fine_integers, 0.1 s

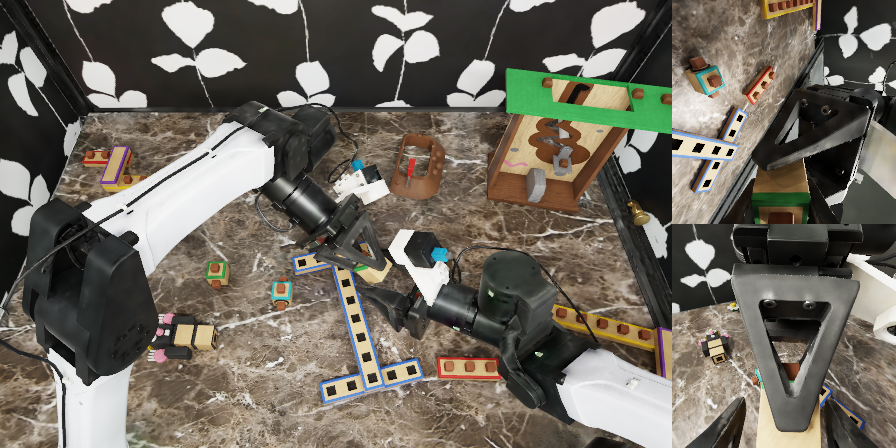R 259 -43 174, 49 84 -22, 86 -51 -4, 57. L 267 -35 186, -46 -71 -53, -26 -47 85, 31. Camera 1 5 712, 53 1 -85, 0 -100 -1
25852,-4307,17401,-18007,-9792,-14059,5659,26650,-3479,18557,20738,-5720,-3607,3112

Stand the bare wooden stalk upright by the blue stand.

25858,-4310,17400,-18010,-9777,-14067,5281,26655,-3474,18571,20741,-5722,-3605,0
